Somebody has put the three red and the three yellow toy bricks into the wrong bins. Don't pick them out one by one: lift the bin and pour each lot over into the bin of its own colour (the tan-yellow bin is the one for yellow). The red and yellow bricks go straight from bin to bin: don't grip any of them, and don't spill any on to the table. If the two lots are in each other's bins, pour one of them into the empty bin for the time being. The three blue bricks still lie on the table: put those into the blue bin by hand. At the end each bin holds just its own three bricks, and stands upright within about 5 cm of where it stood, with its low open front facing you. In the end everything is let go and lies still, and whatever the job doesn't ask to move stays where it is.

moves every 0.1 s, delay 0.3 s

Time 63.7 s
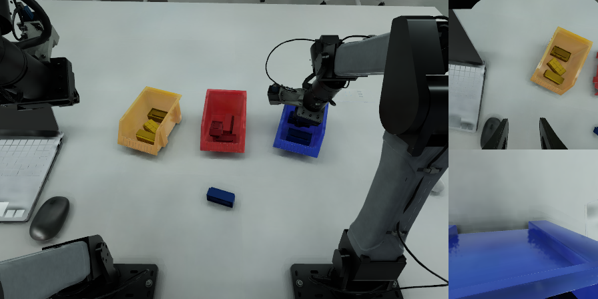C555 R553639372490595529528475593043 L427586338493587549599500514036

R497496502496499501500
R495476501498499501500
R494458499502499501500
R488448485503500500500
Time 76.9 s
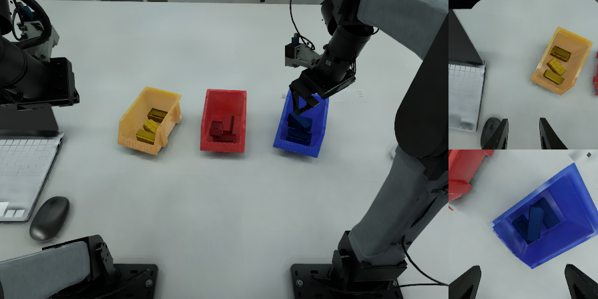C555 R549608357489599510580503560091 L427586338493587549599500514036

R501497501
hold
hold
hold
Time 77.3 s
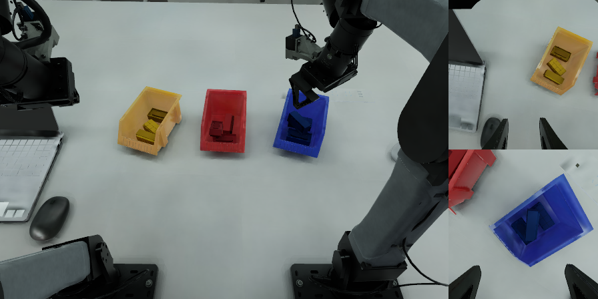C555 R549605358490599513580500560091 L427586338493587549599500514036

hold
hold
hold
hold
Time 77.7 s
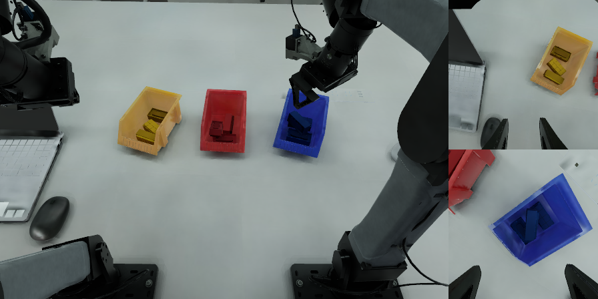C555 R549605358490599513580500560091 L427586338493587549599500514036

hold
hold
hold
hold
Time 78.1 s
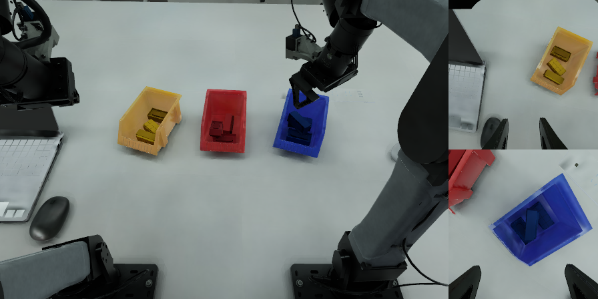C555 R549605358490599513580500560091 L427586338493587549599500514036

hold
hold
hold
hold
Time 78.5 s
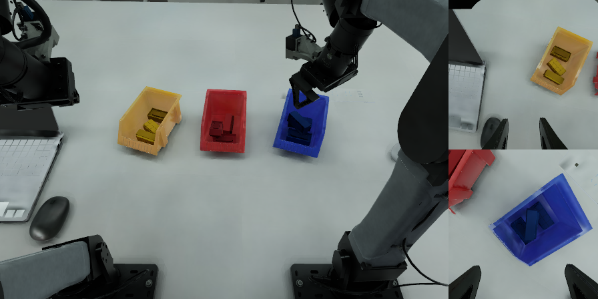C555 R549605358490599513580500560091 L427586338493587549599500514036

done
